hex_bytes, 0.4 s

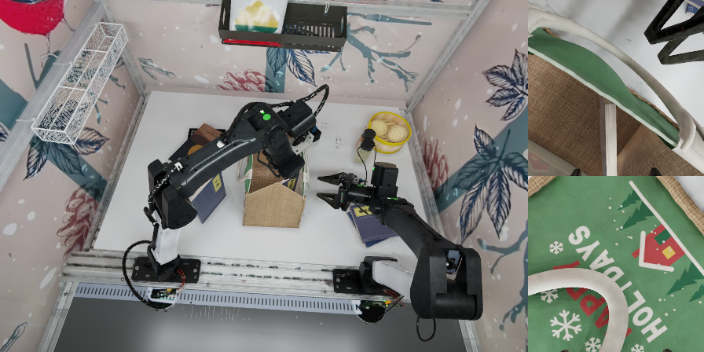R 197 754 390, -87 33 38, 3 78 -62, 50. L 89 659 392, 31 95 8, 57 -11 -82, 37. Camera 889, 2 87 49, 100 -3 0

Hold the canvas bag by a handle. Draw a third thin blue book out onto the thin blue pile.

7EB8179357D881D87C75A7ED7DA9867FE7DB7E2B46
